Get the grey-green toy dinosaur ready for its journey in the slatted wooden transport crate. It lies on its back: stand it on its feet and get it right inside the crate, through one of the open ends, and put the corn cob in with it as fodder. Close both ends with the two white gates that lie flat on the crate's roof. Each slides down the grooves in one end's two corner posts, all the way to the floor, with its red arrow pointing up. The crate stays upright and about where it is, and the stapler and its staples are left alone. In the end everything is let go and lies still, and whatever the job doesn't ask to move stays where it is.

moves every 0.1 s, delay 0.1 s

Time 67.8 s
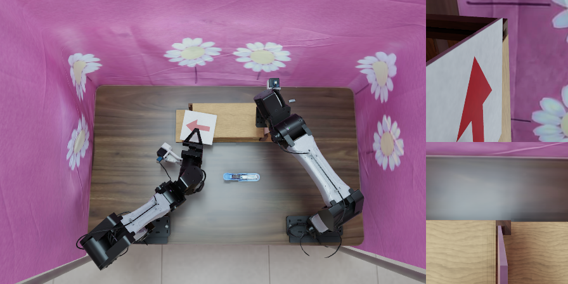C580 R545779329499588548600501500003 L484795310519533592505406533094

L487523490481521511500
L492529489480525515500
L496527490480528516500
L498521492483530515500
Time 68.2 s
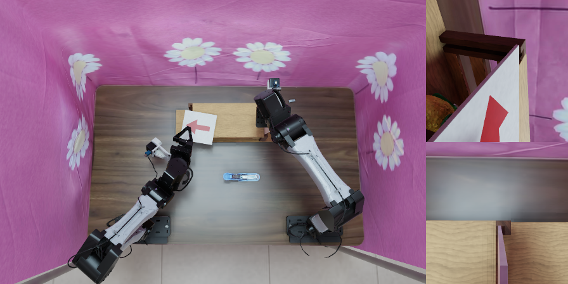C580 R545779329499588548600501500003 L477798310528548583518412545094

L499518493485532514500
L500516495488534513500
L501517497490535513500
L504515499494536510500
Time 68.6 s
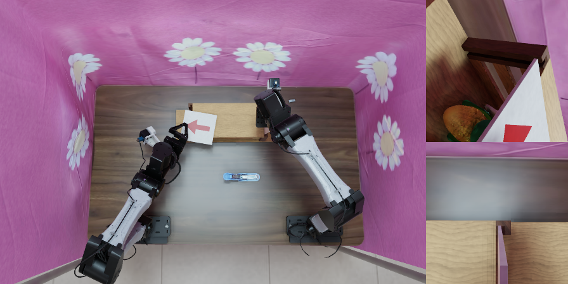C580 R545779329499588548600501500003 L472798313537559572536419547094

L506512500498536507500
L509508502502536503500
L511504504504536499500
L515499506506535495500
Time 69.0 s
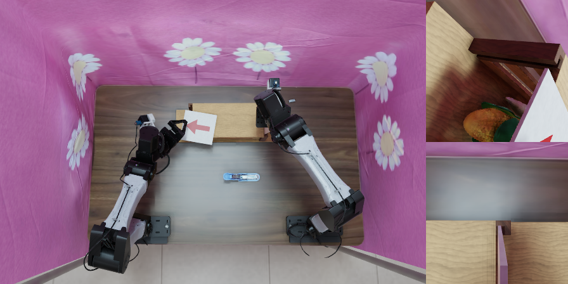C580 R545779329499588548600501500003 L470801318552563558554424535094

L517496506508534491500
L520494504508532487500
L520492503508530484500
L521489503508528482500
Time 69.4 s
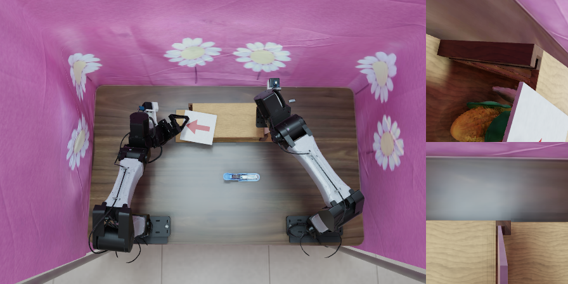C580 R545779329499588548600501500003 L472801322570556545555418517094

L521487502507526482500
L519487500506522484500
L516488497504518486500
L514490495503515487500
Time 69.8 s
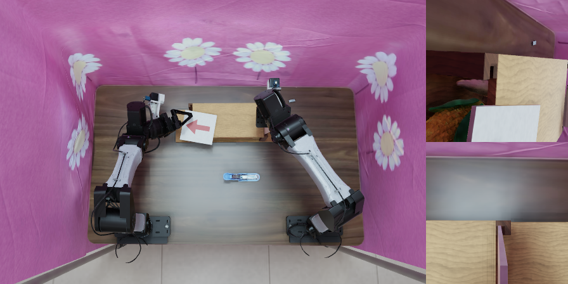C580 R545779329499588548600501500003 L477798325583544534545411504094

L513492495502514487500
L512494496501513488500
L511494496500512488500
L509494496501510490500
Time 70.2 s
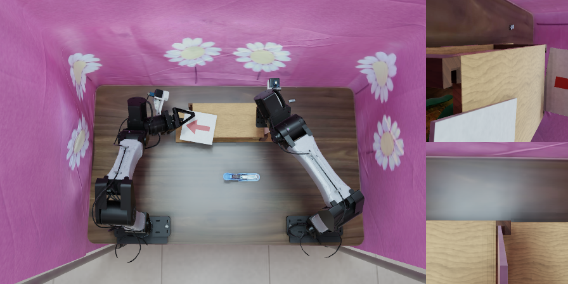C580 R545779329499588548600501500003 L479797326589536527538408499094

L506496494501508492500
L505497494500506494500
L504499494500505495500
L503500495500505496500
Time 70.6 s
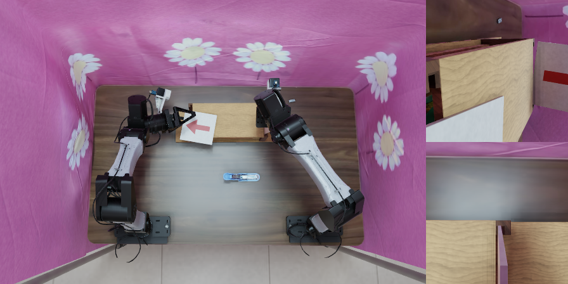C580 R545779329499588548600501500003 L480796326591533524535406497094

L503500495500505496500
L502501496499504497500
L501500496499503498500
L500500497
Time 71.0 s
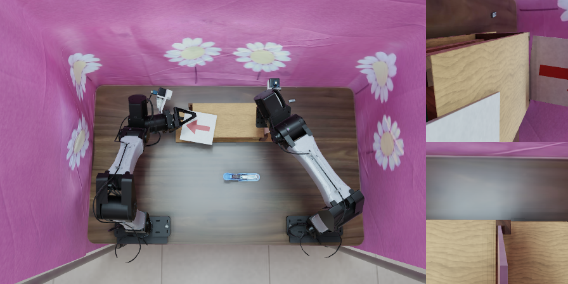C580 R545779329499588548600501500003 L481795325593531521532405496094

hold
hold
hold
hold
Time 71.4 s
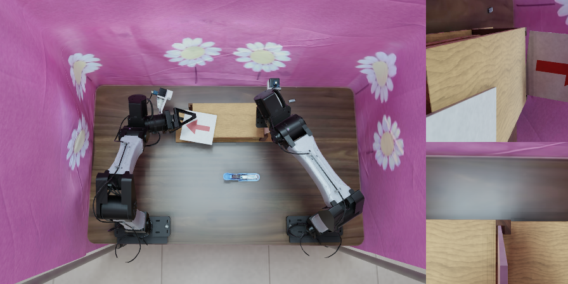C580 R545779329499588548600501500003 L481795324593530520531405496094

hold
hold
hold
R500500498 L500500501500499500460
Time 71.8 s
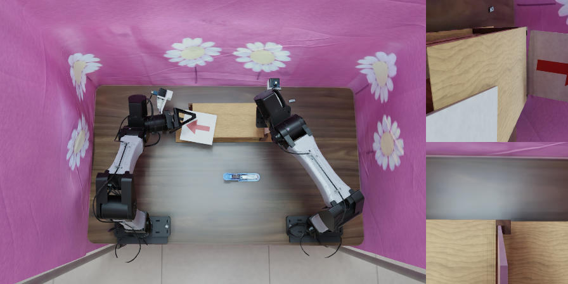C580 R545779329499588548600501500003 L481795324593530520531405496094

R500499496 L500500501500499500460
R501499494 L500500501500499500460
R502500493 L500500501500499500460
R502501494 L500501501500499500460
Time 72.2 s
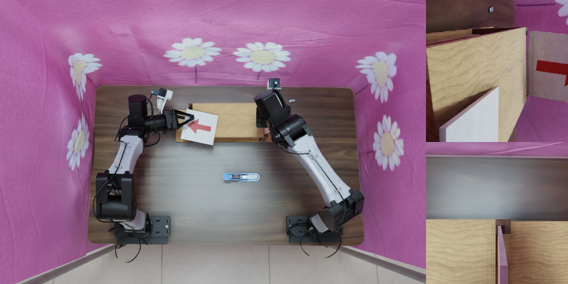C580 R545780329500588547600501500003 L481795325593530520531405496026

R502500495 L500501500500499500474
R501500496 L500501500499500500492
R501503497 L500502499
R501507498 L500503498
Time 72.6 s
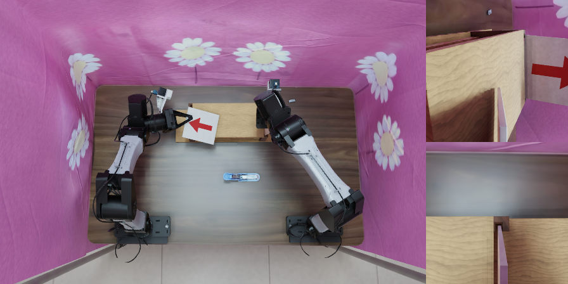C580 R545781328500588547600500499003 L481795325593530521531405495003

R501509499 L500503498
R501506498 L500487499499500502499
R501502498 L500473499499499503499
R501499498 L500460500501499504499
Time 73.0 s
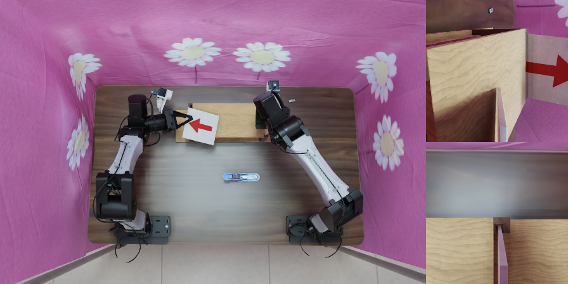C580 R545784329500588547600500499003 L481795325593531520532405500003

R501498497 L500456501506499511499
R501498497 L500461501508498518499
R501498497 L500473499507497524499
R501498498 L501483496505496527499
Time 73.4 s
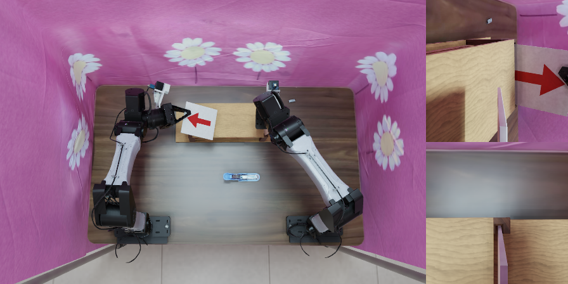C580 R545784329500588548600500499003 L481783327588541525544410496003

R501498498 L499488495505496529499
R501499498 L496488497505495530499
L494486498506495531499
L493484498507495531499
